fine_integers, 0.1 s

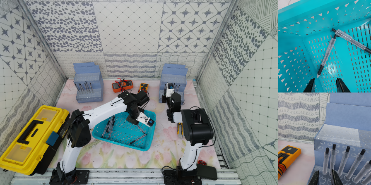R 511 -264 141, 98 10 -17, 11 -99 6, 18. L 283 -65 117, 4 -21 -98, -85 51 -14, 33. Camera -115 -67 888, 63 0 -78, 0 -100 1
51056,-26361,14120,-23785,-1938,-20089,1842,28274,-6475,11715,14905,-26696,3063,3256

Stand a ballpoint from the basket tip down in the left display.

51069,-26339,14143,-23785,-1937,-20088,1750,29405,-6345,11998,12561,-28345,3425,3300
